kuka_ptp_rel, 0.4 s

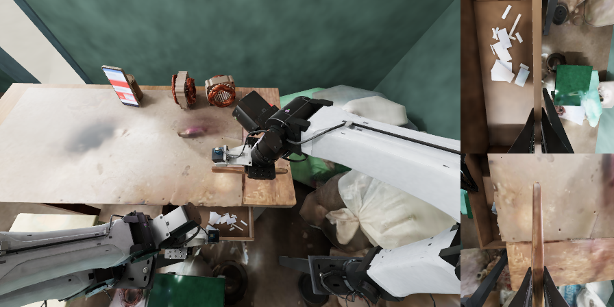R joints 44 102 78 -56 -6 -47, 252 -41 92, 5 21 -98, 100 1 6, 17. L joints -61 83 15 -7 8 28, 80 123 -58, 2 -30 -95, -100 -1 -1, 8. Camera 53 9 563, 46 1 -89, 2 -100 0

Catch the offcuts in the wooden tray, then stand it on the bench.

R: PTP_REL {A1 -5.96, A2 9.62, A3 13.50, A4 -4.32, A5 -0.83, A6 -5.91}
R: GRIP(0.0)
L: GRIP(0.0)
